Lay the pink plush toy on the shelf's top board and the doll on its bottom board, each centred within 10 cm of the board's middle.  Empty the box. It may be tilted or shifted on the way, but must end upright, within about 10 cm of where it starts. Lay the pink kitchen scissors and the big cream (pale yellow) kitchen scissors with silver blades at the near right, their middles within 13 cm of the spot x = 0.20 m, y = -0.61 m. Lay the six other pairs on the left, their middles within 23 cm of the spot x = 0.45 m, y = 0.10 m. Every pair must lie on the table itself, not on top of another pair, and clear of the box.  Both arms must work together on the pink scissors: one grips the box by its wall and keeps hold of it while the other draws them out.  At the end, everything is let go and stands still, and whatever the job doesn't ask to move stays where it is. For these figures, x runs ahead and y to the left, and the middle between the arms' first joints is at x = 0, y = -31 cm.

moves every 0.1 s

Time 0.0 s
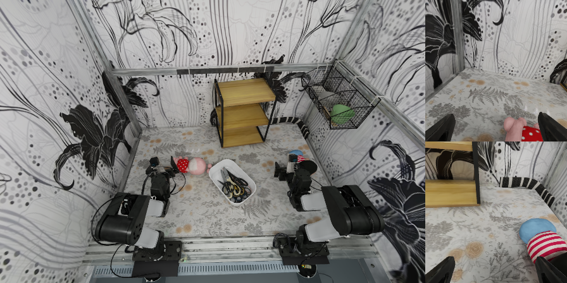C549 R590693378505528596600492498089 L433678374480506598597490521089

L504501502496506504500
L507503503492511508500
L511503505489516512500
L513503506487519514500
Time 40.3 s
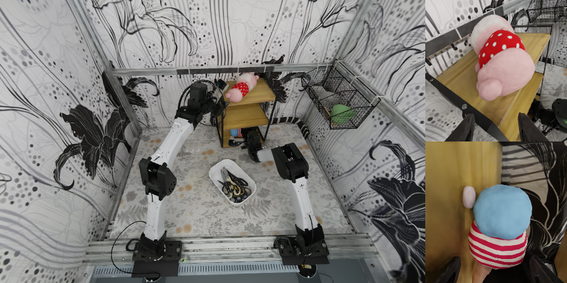C549 R543706442482534592493406533077 L510623419563530571568523430046

R506489479 L481474467498498497500
R508484470 L489492465492496496500
R508483461 L496512467485494497500
R506480458 L499520471483493497500
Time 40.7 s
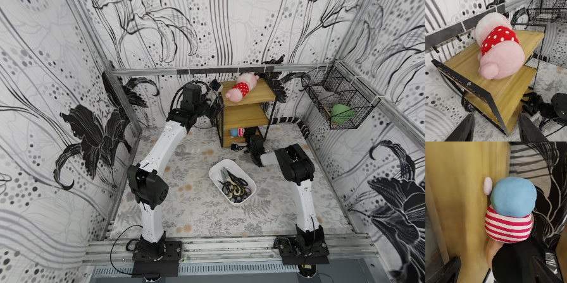C549 R546707431483538591493407537077 L505622411561535571571516431046

R503479461503500502500 L502518475484493497500
R501476463501502505500 L502522473482492497500
R501473465498505507500 L500523470480490497500
R500474477500505507500 L499512475486492497500
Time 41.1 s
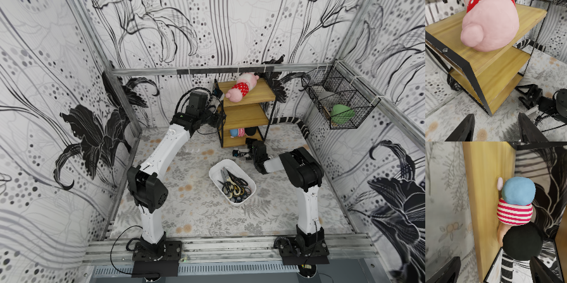C549 R547704419484540590495409540077 L507633404556549567576502435046

R500479480494507508500 L499514473485491497495
R502489479488510509500 L498517472483490497495
R503497480488508507500 L498513477487492497490
R503496477486509508495 L499516474485491497490
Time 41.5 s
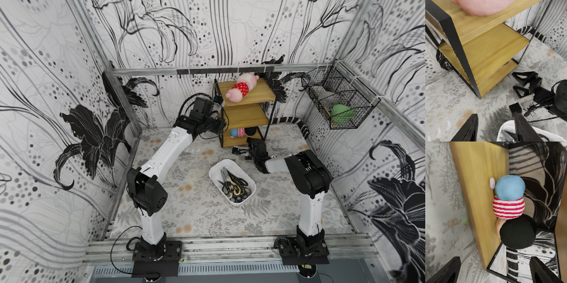C549 R547700415487545588506412546076 L507641398551560562581491442036

R504499474483511508495 L499519472483490497490
R504501478485509506490 L499512476487492497493
R502496477485510507490 L500515474485492497500
R502494477484511509490 L499519472483490497500
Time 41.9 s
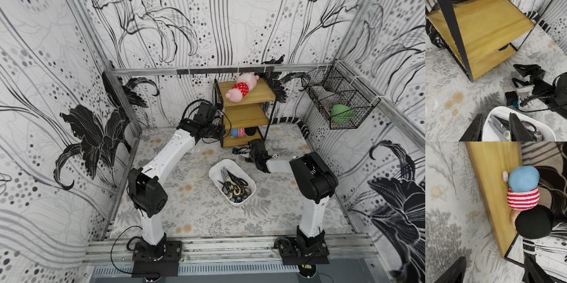C549 R548702408492558581517421559064 L508649392547569555585481451027

R501491482488509507490 L499512476486492498500
R500488481487510509490 L500516473484492498500
R501489478485511509490 L500520472482491497500
R500491481487509508490 L499516477486492498500
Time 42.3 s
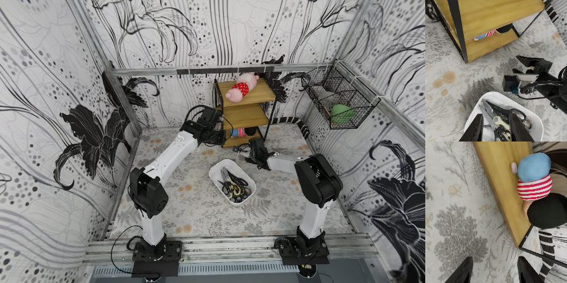C549 R548701404494567574528430565051 L508655386544576548588474460027

R500490478486509508490 L501521473483492498500
R500490475484510510490 L502523471481491497500
R498491479487508508490 L502518476485493498500
R497489477486508509490 L502524473482493498500
